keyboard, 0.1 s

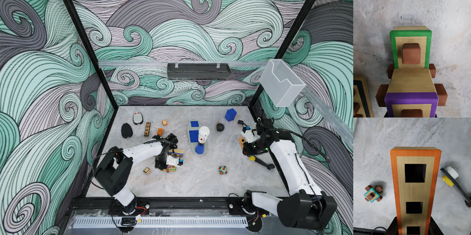R 382 700 367, -4 97 24, 98 0 17, 30. L -81 823 338, -6 100 1, -5 1 -100, 31. Camera 869, 0 75 66, 100 0 0

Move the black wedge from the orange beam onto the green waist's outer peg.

R> x30 L> r3 w2 i1 x31
